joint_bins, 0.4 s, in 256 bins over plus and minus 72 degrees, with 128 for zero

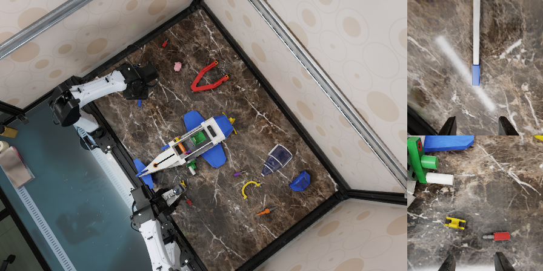R joints 81 69 42 -59 38 76, 133 -142 114, 60 -7 -79, -1 -100 8, 36. L joints -2 90 65 -71 -3 -57, 242 310 107, -12 5 -99, 81 -57 -13, 38. Camera 262 -157 1346, 9 12 -99, 81 -59 0

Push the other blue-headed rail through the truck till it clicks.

133 152 129 143 130 141 107 128 128 128 128 128 128 100
